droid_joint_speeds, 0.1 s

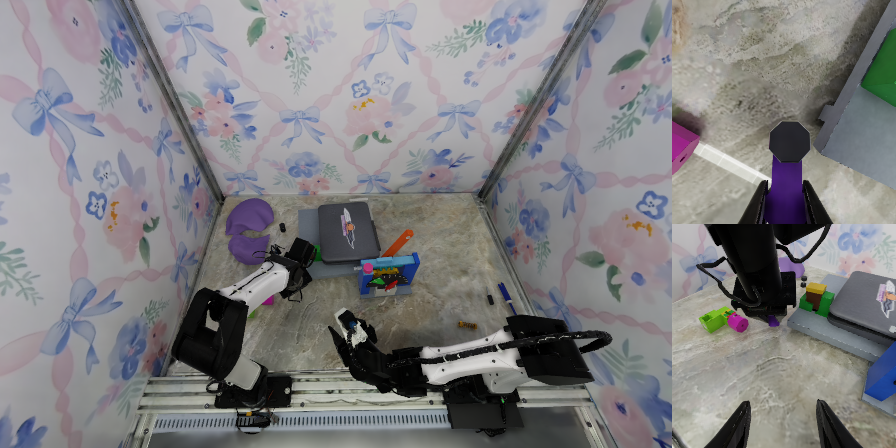R joints 89 89 42 15 49 23, 133 72 157, 76 54 -36, 58 -81 3, 48. L joints -23 88 51 -37 -12 -55, 298 216 64, 33 8 -94, 54 -83 12, 23. Camera -116 85 900, 62 -1 -78, -1 -100 0

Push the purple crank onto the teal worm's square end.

[-0.08, -0.59, -0.14, -0.72, -0.15, 0.23, 0.47, -0.07, -0.52, -0.41, 0.73, 0.50, -0.82, 0.88]
